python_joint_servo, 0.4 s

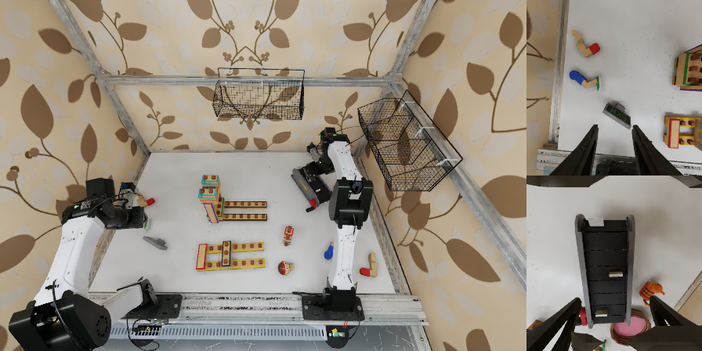R joints -2 132 126 -72 -3 -26, 494 -313 116, 18 5 -98, 41 -91 3, 93. L joints 18 63 57 -60 6 12, 242 365 181, 41 3 -91, 9 -100 0, 47. Camera -112 -76 867, 63 1 -78, 1 -100 0
right.servo_j([-0.028, 2.306, 2.192, -1.264, -0.050, -0.459])
right.gripper.move(0.093)
left.servo_j([0.307, 1.104, 0.987, -1.039, 0.102, 0.207])
left.gripper.move(0.047)

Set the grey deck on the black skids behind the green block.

right.servo_j([-0.020, 2.331, 2.200, -1.277, -0.078, -0.457])
right.gripper.move(0.094)
